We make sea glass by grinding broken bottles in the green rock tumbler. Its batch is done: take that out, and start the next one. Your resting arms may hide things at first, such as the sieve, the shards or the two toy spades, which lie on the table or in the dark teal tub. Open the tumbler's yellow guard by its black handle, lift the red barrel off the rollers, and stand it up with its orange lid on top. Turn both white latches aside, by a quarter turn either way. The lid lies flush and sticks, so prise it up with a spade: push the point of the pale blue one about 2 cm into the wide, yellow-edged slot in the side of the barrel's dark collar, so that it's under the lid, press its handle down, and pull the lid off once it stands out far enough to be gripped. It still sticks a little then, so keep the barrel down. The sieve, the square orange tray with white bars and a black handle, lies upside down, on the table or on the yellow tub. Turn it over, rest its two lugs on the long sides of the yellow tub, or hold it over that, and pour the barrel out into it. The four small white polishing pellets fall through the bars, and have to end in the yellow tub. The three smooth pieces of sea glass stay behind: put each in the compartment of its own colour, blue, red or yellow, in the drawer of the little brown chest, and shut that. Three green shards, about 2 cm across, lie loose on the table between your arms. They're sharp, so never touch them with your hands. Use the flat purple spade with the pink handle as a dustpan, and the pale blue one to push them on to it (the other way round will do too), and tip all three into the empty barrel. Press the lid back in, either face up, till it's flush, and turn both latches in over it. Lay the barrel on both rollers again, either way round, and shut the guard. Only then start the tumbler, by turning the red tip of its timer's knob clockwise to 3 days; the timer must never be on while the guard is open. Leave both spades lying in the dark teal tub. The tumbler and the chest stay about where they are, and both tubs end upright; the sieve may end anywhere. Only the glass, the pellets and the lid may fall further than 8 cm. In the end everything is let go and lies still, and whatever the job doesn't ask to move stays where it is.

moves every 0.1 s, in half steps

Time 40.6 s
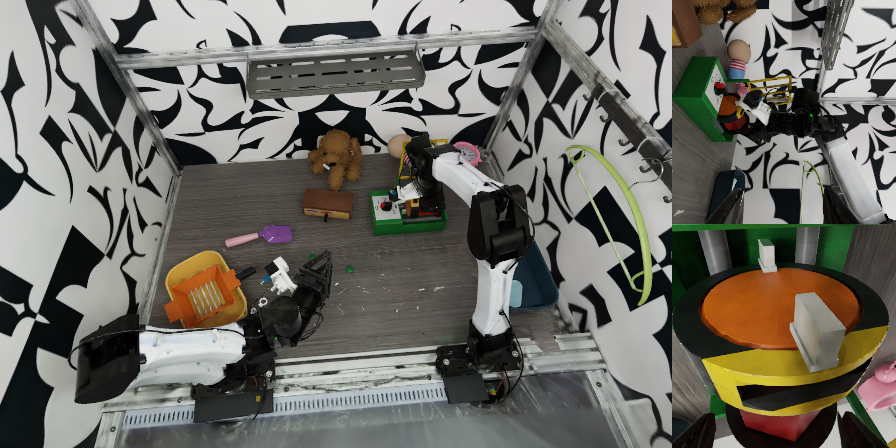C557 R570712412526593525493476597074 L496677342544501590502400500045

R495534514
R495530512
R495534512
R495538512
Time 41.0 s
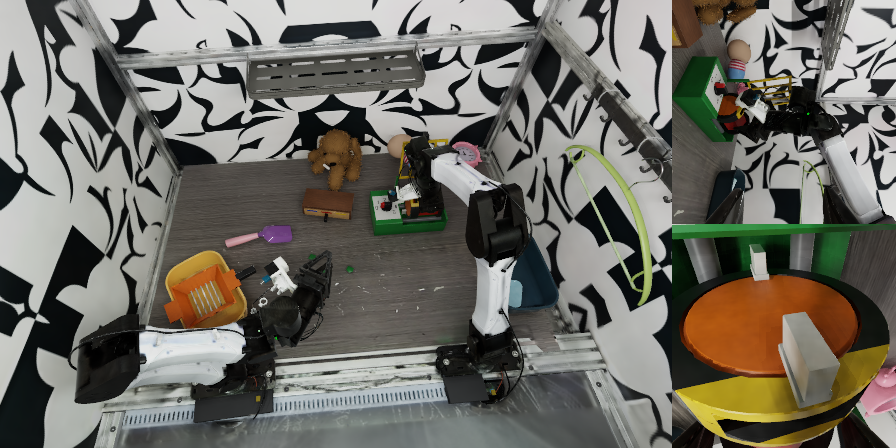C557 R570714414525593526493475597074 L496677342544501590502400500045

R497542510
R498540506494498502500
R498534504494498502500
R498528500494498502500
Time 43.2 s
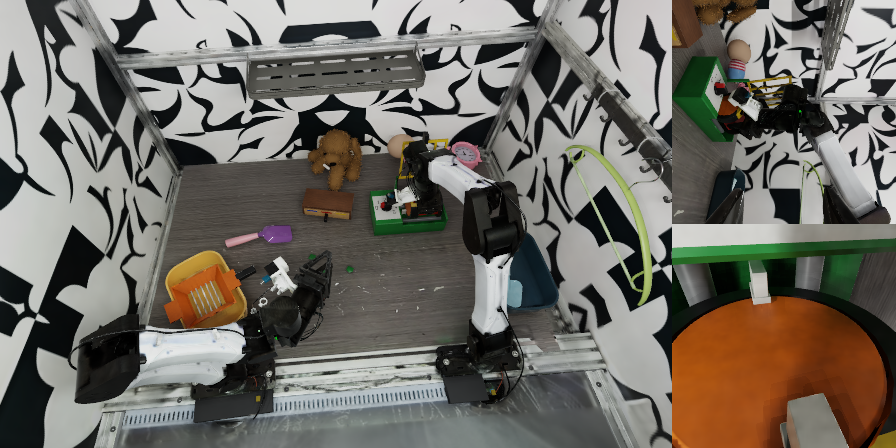C557 R569719415524594524492477597066 L496677342544501590502400500045

hold
R502478494
R501456492
R502428478
R503400462
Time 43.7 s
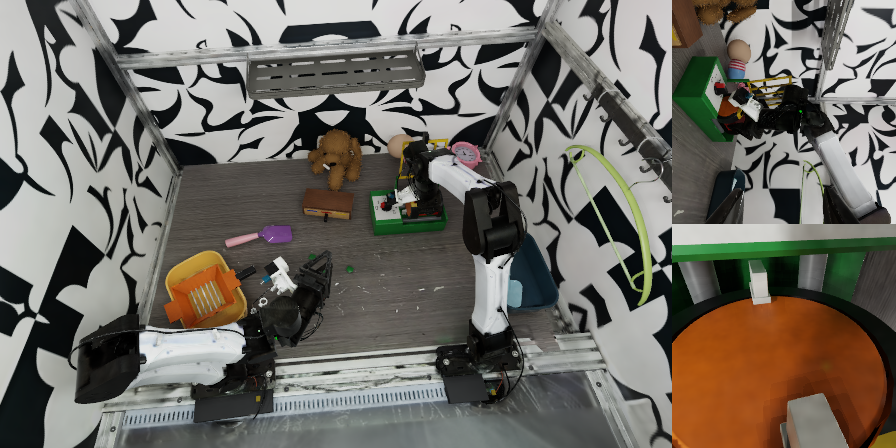C557 R569718413524594523492479597066 L496677342544501590502400500045

R502370446502500504490
R496344440508500507490
R493364461514502507490
R478356468519504517490
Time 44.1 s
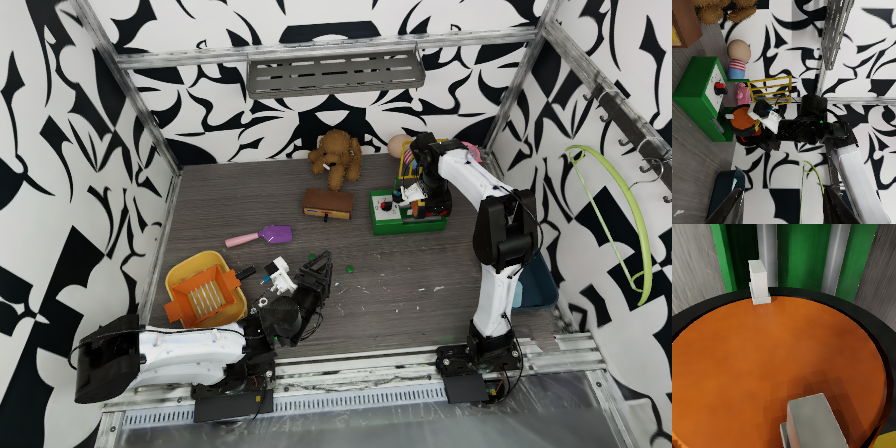C557 R571705405523595520492481598066 L496677342544501590502400500045

R462350467520504527490
R445336458521504540490
R452358467520504533490
R447356458519504539490
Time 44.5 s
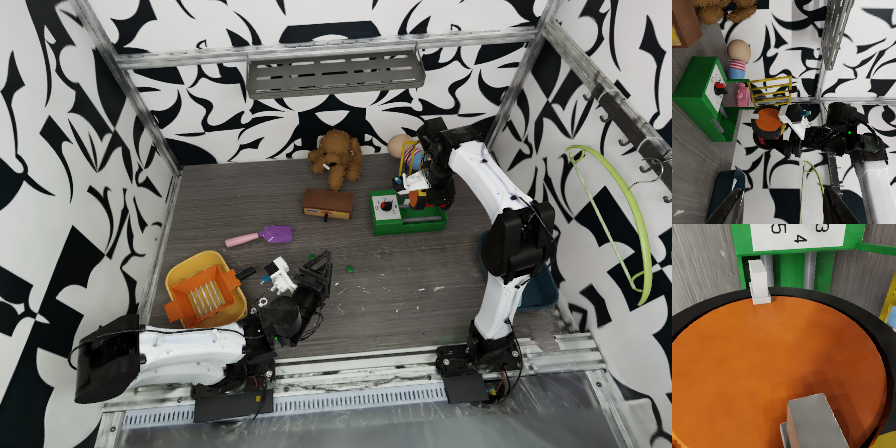C557 R566688400511596525496475597066 L496677342544501590502400500045

R442372448517504545490
R430374437516504553490
R423376430518504557490
R421384430518502561490
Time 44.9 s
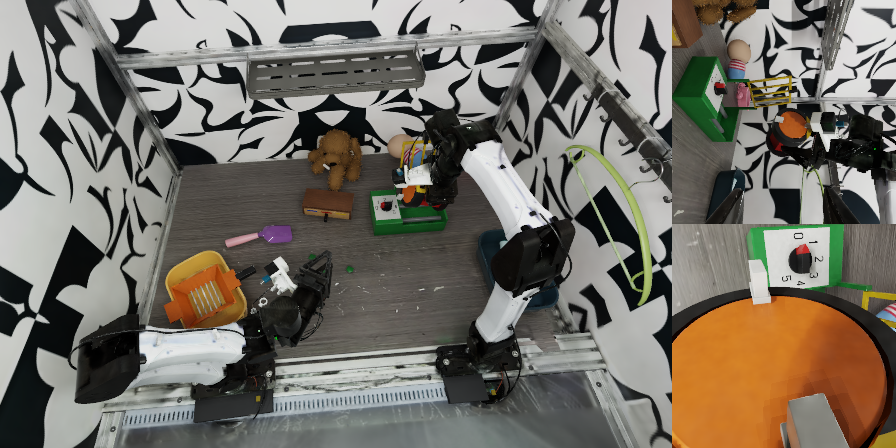C557 R559676391492596528503473596066 L496677342544501590502400500045

R435410449515502549490
R434432447510500551490
R425440449510498555490
R416444438508494563490
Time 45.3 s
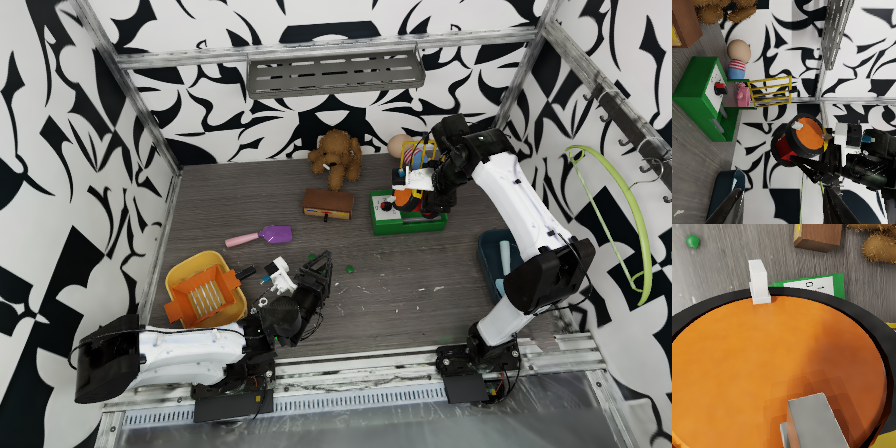C557 R552672382474593526509475596066 L496677342544501590502400500045

R408434437511492569490
R404432441513490573490
R402434441511488573490
R400436443509486573490
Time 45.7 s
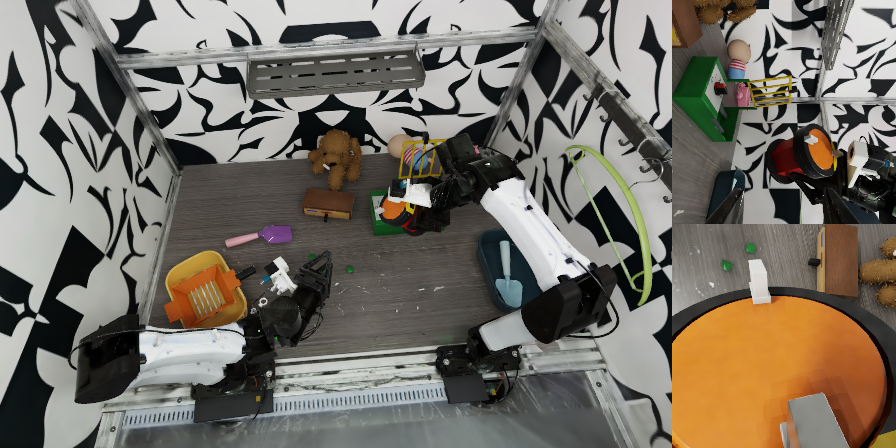C557 R543672370450584523512481597066 L496677342544501590502400500045

R400434445507484573490
R400442445505480573490
R402448445503478570490
R421442460506482559490
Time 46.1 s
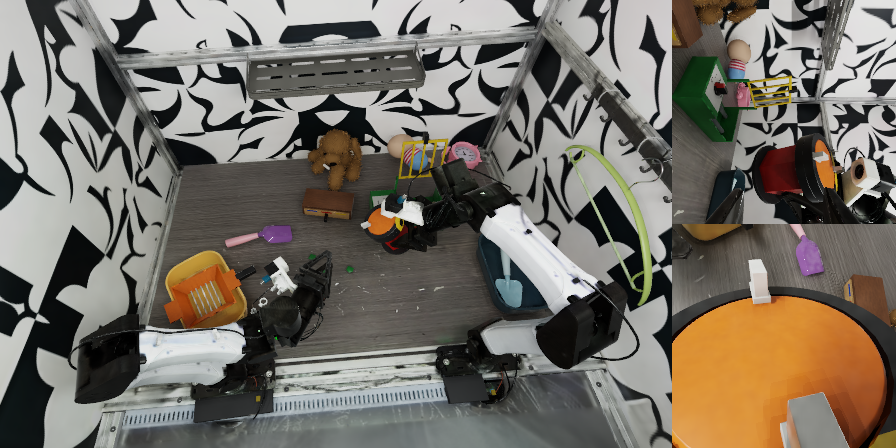C557 R532676360431571514511490599066 L496677342544501590502400500045

R426450465508480555490
R428458467508480555490
R431468461508478553490
R431476461506476551490
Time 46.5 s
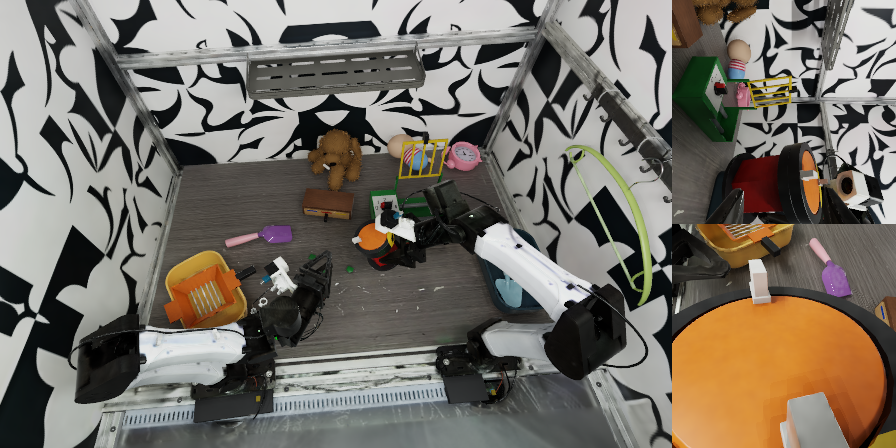C557 R526684354421561506506498600066 L496677342544501590502400500045

R432476467508476553490
R432480469510476553490
R445460480513480545490
R447462486515482543490
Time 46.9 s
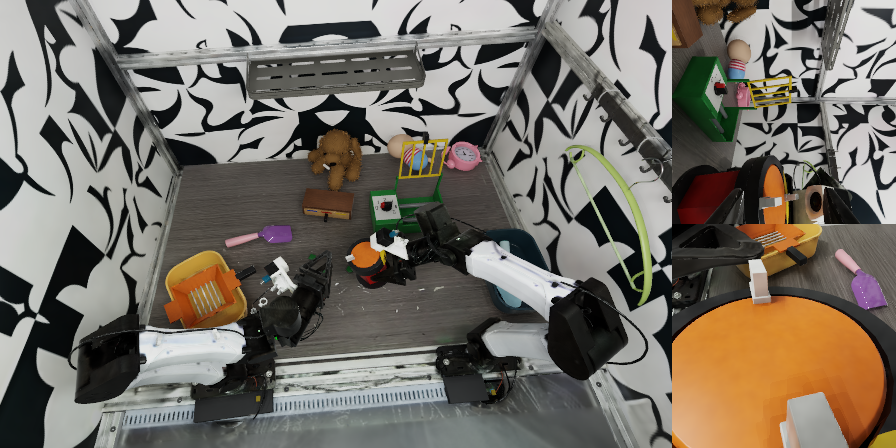C557 R521693348414551498499503600066 L496677342544501590502400500045

R447472490515482541490
R447502482509480539490
R457490487508482533490
R456484493512484535490
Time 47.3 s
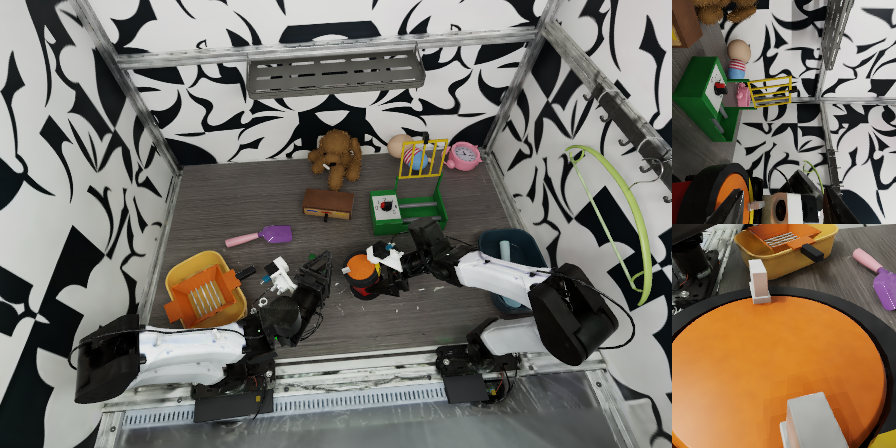C557 R517703344411545493495506600066 L496677342544501590502400500045

R454482497517482537490
R453504491516480535490
R460492493514482531490
R458488497516484533490
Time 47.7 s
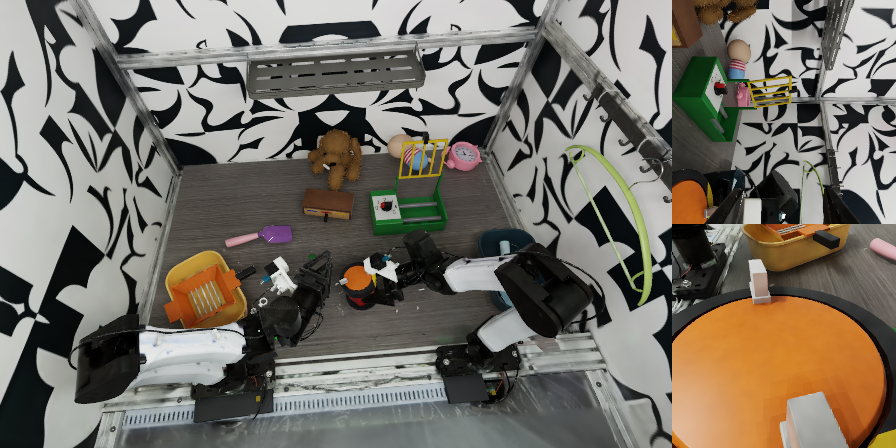C557 R515714342410541488491509599066 L496677342544501590502400500045

R454486499517482537490
R454502493516480535490
R460490495514484531490
R462476501518486533490
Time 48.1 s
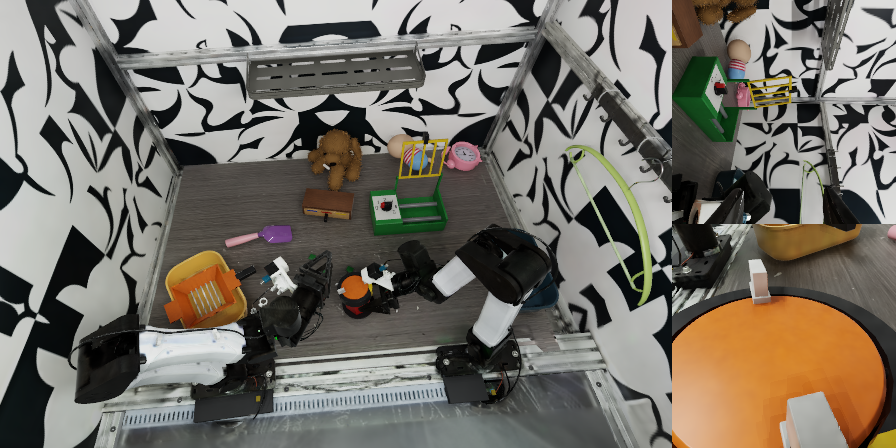C557 R513724340408537484487511599066 L496677342544501590502400500045

R461466507520486533490
R466476504518486529490
R472470502516488525490
R476472502513490521490
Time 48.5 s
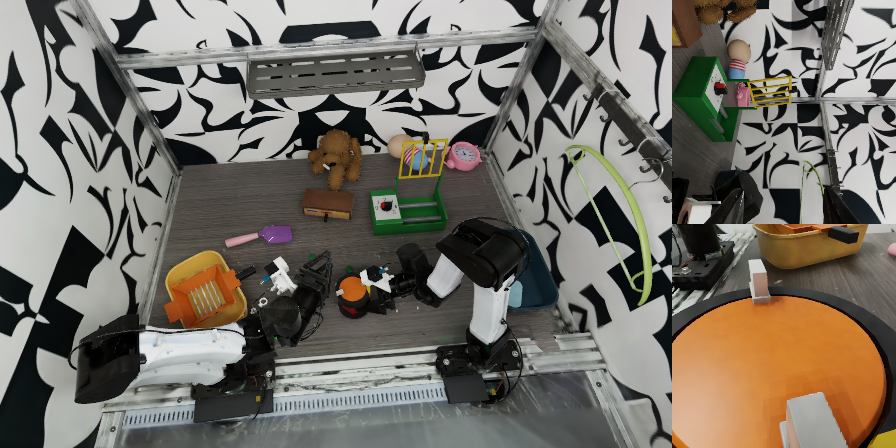C557 R511726340407531484484505599066 L496677342544501590502400500045

R478478500511492517490
R480484501509492517490
R482488501507492515490
R482492501505494510490
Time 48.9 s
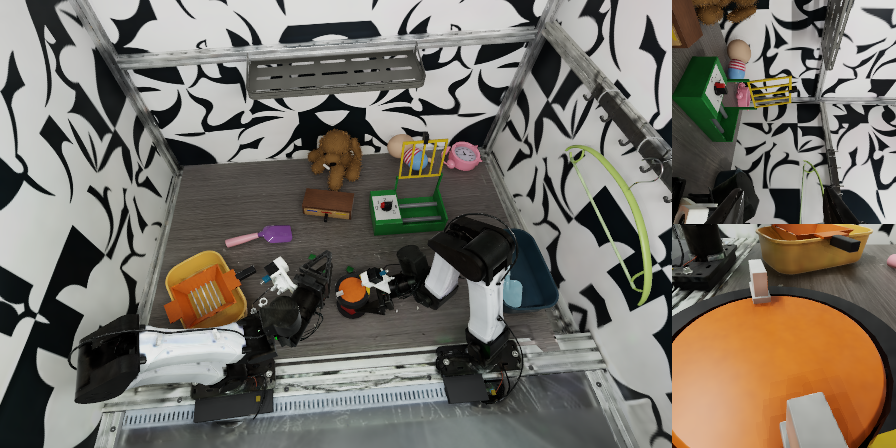C557 R510726340406528483483501598066 L496677342544501590502400500045

R484496501501494508490
R486502501500496506490
R486500501500496504490
R488500503
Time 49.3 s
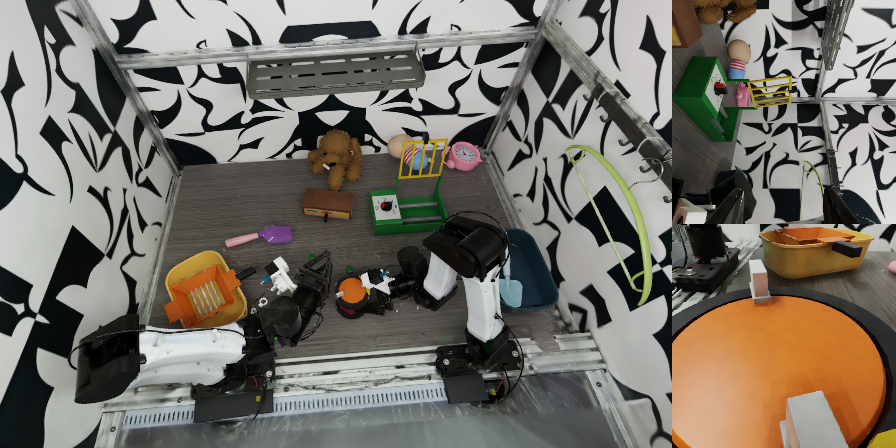C557 R510726340405526482482500598066 L496677342544501590502400500045

R488500503
R488500503
R488500503
R488500503
R488500503
R492500503
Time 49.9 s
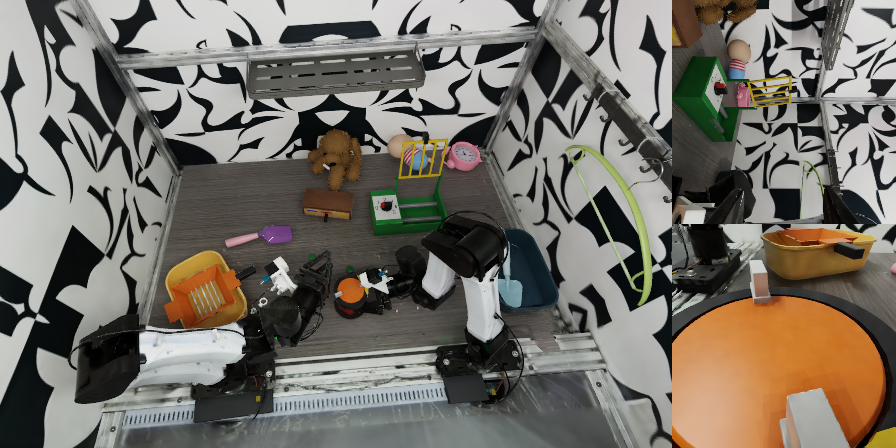C557 R509726340405525481480500598066 L496677342544501590502400500045

R496500502
hold
hold
hold
R500500502500502500521 L502506498499508510500
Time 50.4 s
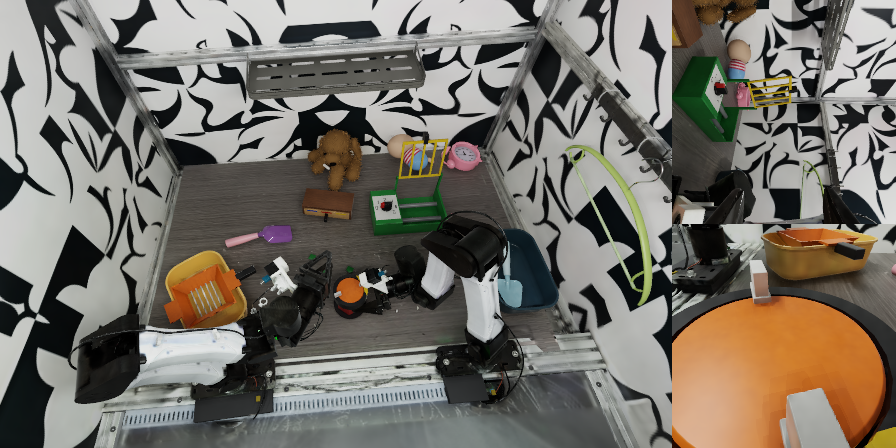C557 R509726340405525481480500598067 L496677342544501590502400500045

R500500502500502500521 L502510498501516518500
R500500502500502500518 L504516496500528530500
R500496502 L511522491501536540500
R528482506 L519532485499540546500
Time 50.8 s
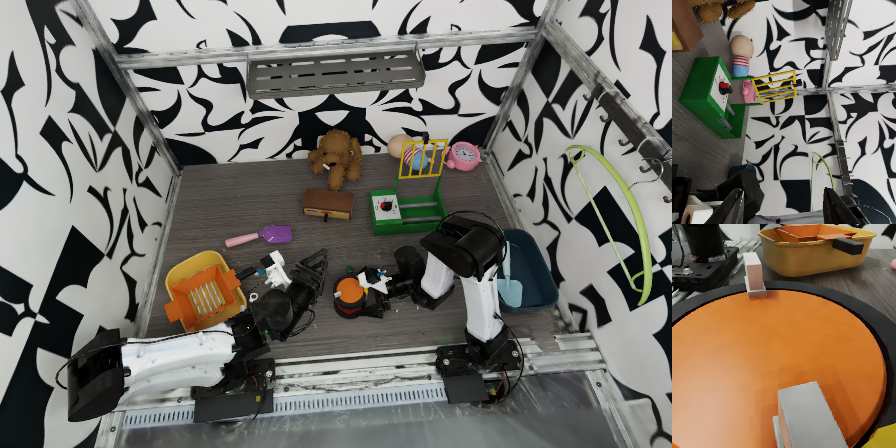C557 R509727340405527481481501598085 L494678343551505586512401499045

R553470510 L525534482499542548500
R560464508 L525526484499538540500
R560460504504496504500 L523518484499538538495
R555466492498494500500 L521516481501542538495
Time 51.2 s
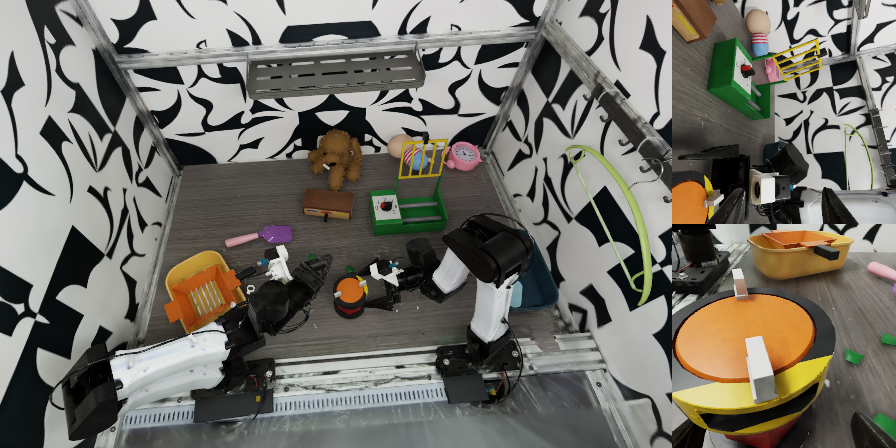C557 R516722345405527486485500599085 L495682343561518577531405497042

R559468486494496498500 L519514481501544542500
R563466488494498498500 L520514479501546542500
R561468488490502495500 L520516477501548544500
R555468486486506493500 L520518475501550544500
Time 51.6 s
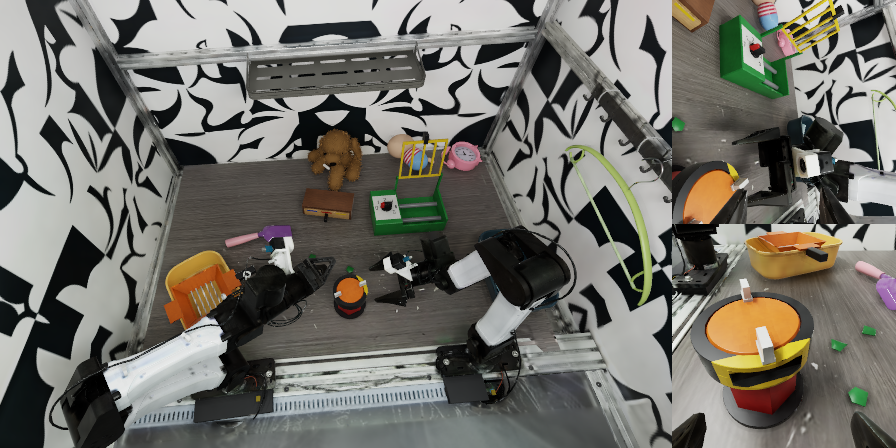C557 R525717346405529489489502599085 L496684342569531566548413490041

R551462488485510491495 L518522475501550546500
R549458493485512491495 L518524475501550546500
R560456502481520489494 L514524475501548544495
R570458507477528484494 L512522477501546542495
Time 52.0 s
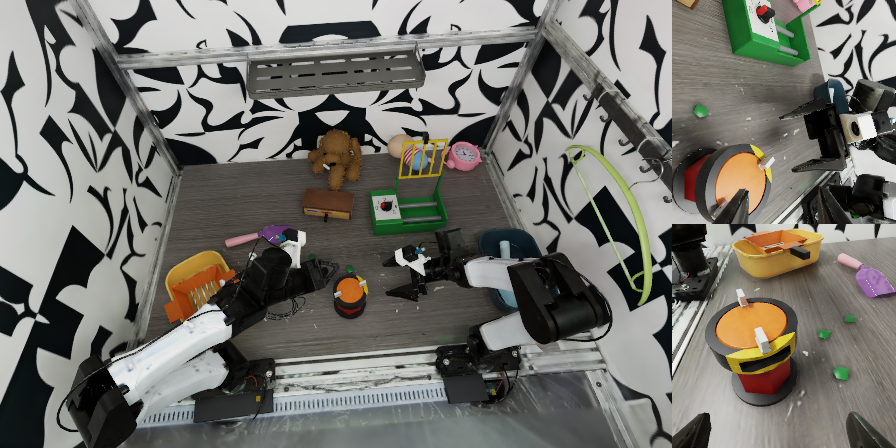C557 R533710348406533497500508600078 L497688341572548550563425480038

R560470502479524484500 L508512478502536530500
R564478501477524482495 L507512480502536530500
R572484501473528480500 L505514482502538534500
R558488500481522485500 L505508488502530526500
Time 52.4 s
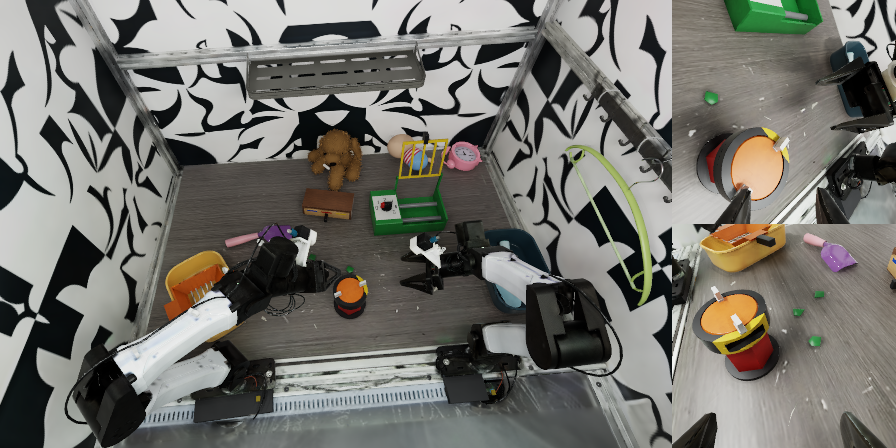C557 R544706352410542509518517597072 L498690340570559539571436470036

R560484500483524483500 L505508488502532528500
R566486501479528482500 L503512486502534532500
R581484512477536478495 L503512488501538538495
R587484514480538477495 L501514488501542540495
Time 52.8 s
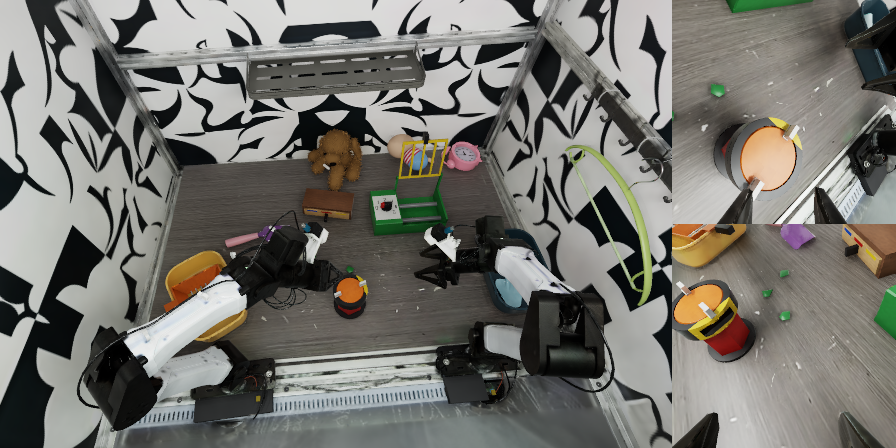C557 R555704355417552520537524590069 L499692339565570529575448458033

R586490508478536476494 L499518484501542540500
R586494506476538476494 L497520482499544542500
R586496508476538476494 L495522480499544542500
R586496510476538476495 L495520480499544544500
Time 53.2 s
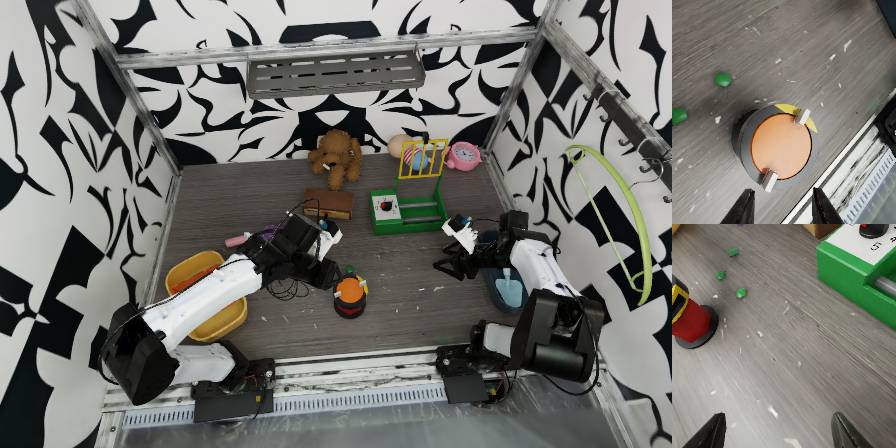C557 R569704359430565531558526577061 L500694339555582517574462444032

R587498510474540476494 L493522479501542546495
R589500512472542476500 L491522481501542546500
R589502512471544478500 L487524483501540546500
R589502514473544478500 L485522485501540548500
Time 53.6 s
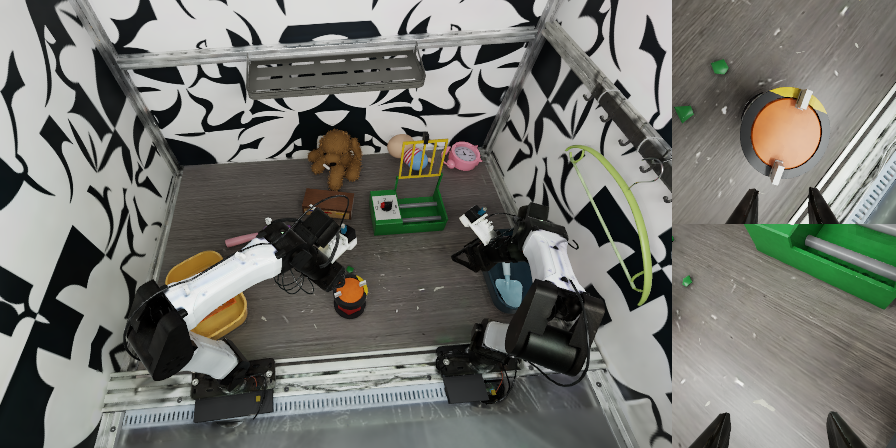C557 R583704363447577535576526559056 L501697338539592508567477430027

R591502514473546478500 L485522485501540548500
R591502514474546476500 L485522487501540548500
R593504517476548476495 L483522487499540548500
R595506517476548476495 L481520487498540550500
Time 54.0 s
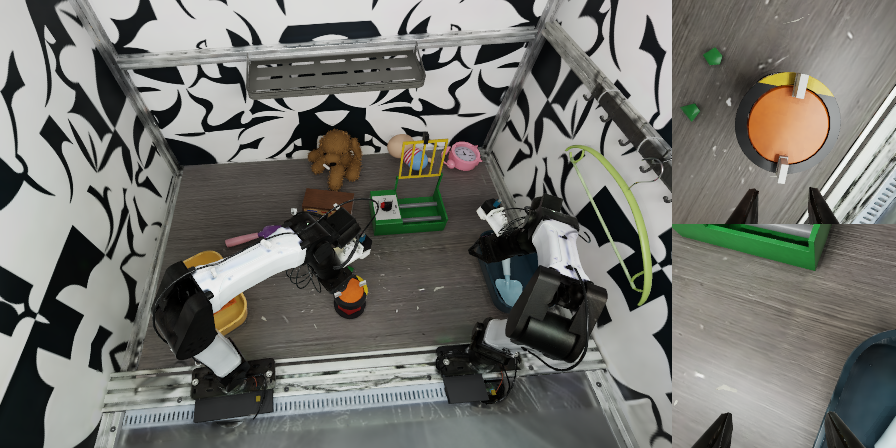C557 R597706367464587535590522538053 L502700337521598502555490417027

R597508517476548476500 L479518486499538548495
R599506521478548474500 L479516486499536544495
R573500515485536481500 L477510488500524534500
R565502513487532481500 L477506490498514524500
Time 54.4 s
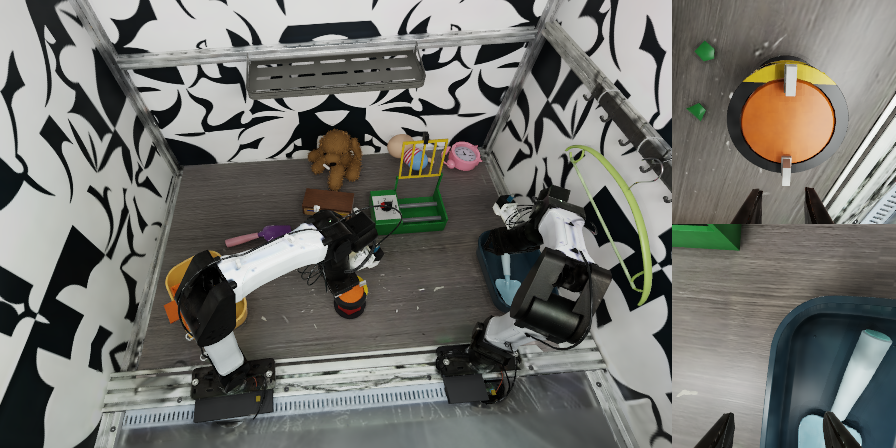C557 R609708369481594529597515517051 L502702336506600501543499410023

R561502510489530483500 L478502492499508516500
R561502512491528483500 L484500495497504512500
R551500510493524487500 L488500493497504510500
R545496509495520488500 L490500493497502510500
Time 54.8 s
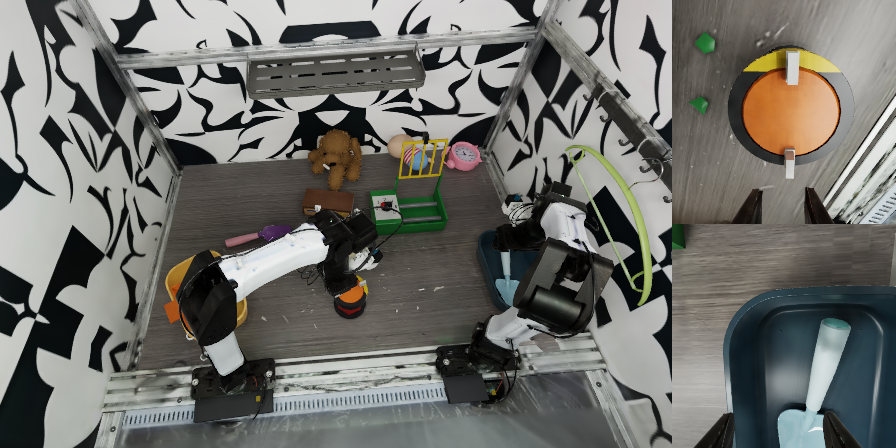C557 R616710371490597524599509504051 L500702336502600501541500409023

R539496509497518490500 L492500495497502508500
R537496509499516490500 L494502496
R534494506499514492500 L496502498
R531494508499514492500 L500500498
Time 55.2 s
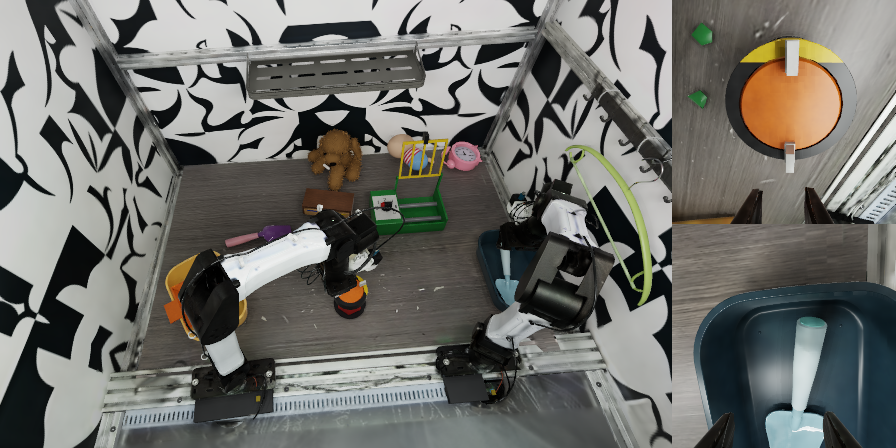C557 R619711371495598521600505498051 L499702336499600500541500409023

R531492508499512492500
R530494508498512494500
R524492506500510494500
R520492503502506496500
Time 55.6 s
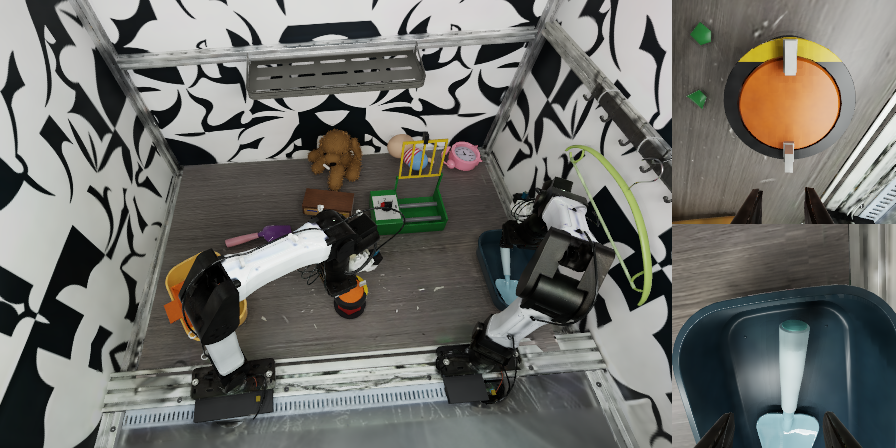C557 R622712372499598520600503493051 L499702335499600500541500409023

R514490501502504498500
R512490503
R512490503
R510490503
